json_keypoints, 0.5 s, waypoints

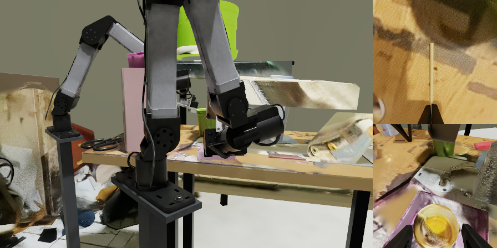R 252 -252 35, 51 78 -37, 84 -54 1, 57. L 345 74 14, 16 -12 -98, -55 -83 1, 2. Camera -265 -733 238, 63 75 -20, 77 -64 1
{"right": {"points": [191.3, -345.8, 79.2, 219.5, -231.2, 34.7, 284.5, -273.1, 35.3]}, "left": {"points": [325.8, 87.9, 131.6, 339.1, 64.6, 14.0, 351.5, 83.3, 13.9]}}

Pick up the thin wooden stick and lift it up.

{"right": {"points": [189.6, -349.2, 90.7, 216.8, -232.4, 51.8, 282.2, -273.1, 51.7]}, "left": {"points": [325.2, 88.9, 142.7, 338.5, 66.7, 25.1, 349.6, 83.3, 25.0]}}
